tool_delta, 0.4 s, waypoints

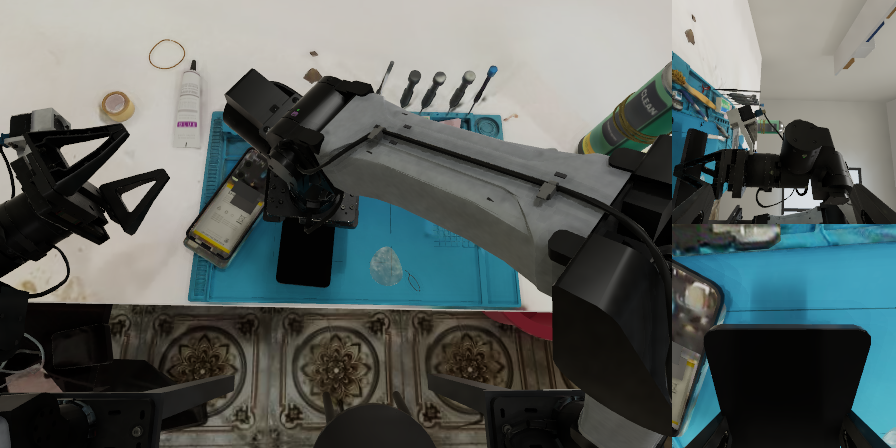R -36 544 180, -11 99 3, 99 11 -7, 68. L -206 395 188, 81 1 59, -1 -100 2, 93. Camera 587, 0 96 29, 100 0 0

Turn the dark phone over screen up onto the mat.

R495512518487497504488 L500502500499499501501
